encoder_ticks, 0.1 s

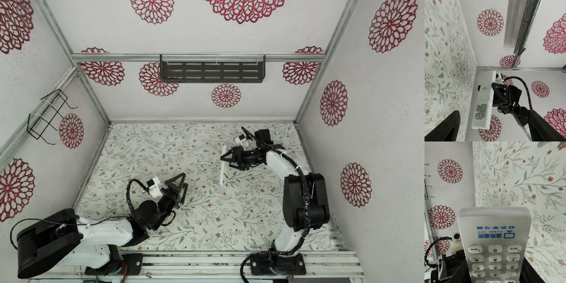R joints 6 100 69 -33 -59 26, 361 -122 165, 15 87 -46, 3 -47 -88, 49. L joints -57 77 14 62 -27 -91, 249 49 188, 86 -51 0, 1 1 100, 76. Camera -127 -62 887, 64 0 -77, 0 -100 0
2113,3186,2830,1675,1375,2343,49,1396,2924,2212,2756,1736,1014,76

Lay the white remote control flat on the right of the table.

2076,3220,2914,1380,1521,2142,7,1397,2921,2199,2755,1747,1012,76
